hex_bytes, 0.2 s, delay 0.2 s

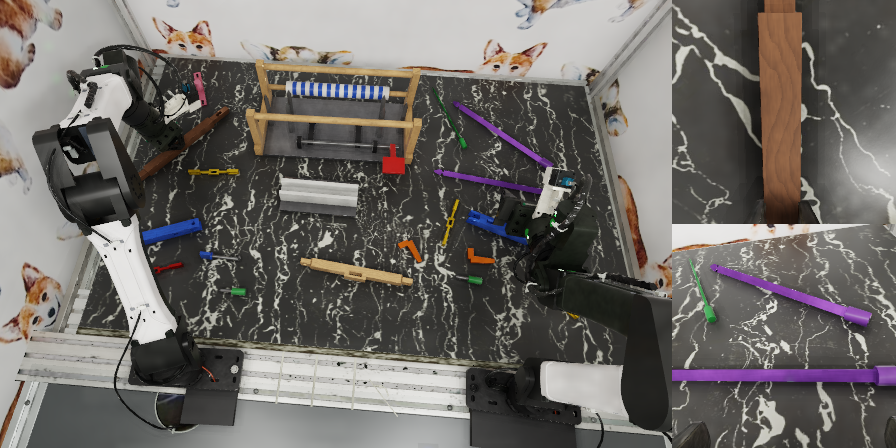R 391 720 371, 13 45 88, 99 4 -16, 91. L -361 776 543, 17 97 20, 74 1 -67, 17. Camera 801, 1 92 40, 100 -1 0

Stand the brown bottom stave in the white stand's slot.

8008008008008008000008188097537F97E681BFFF
